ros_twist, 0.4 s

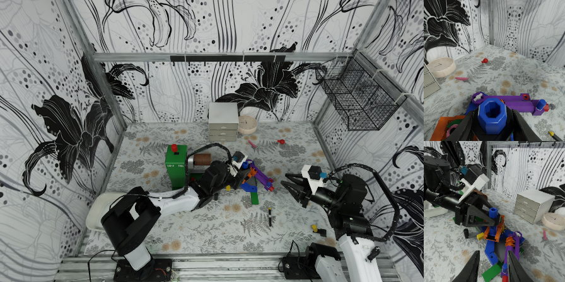R 222 -204 257, 61 77 -16, 79 -62 1, 34. L 319 -73 189, 60 -75 -27, -78 -62 0, 40. Camera -125 60 884, 64 -1 -77, -1 -100 0

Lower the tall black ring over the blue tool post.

right_twist: {linear: {x: 0.000, y: 0.000, z: 0.000}, angular: {x: 0.00, y: 0.00, z: 0.00}}
right_gripper: {position: 0.033}
left_twist: {linear: {x: 0.001, y: 0.000, z: -0.030}, angular: {x: 0.00, y: 0.00, z: 0.00}}
left_gripper: {position: 0.025}
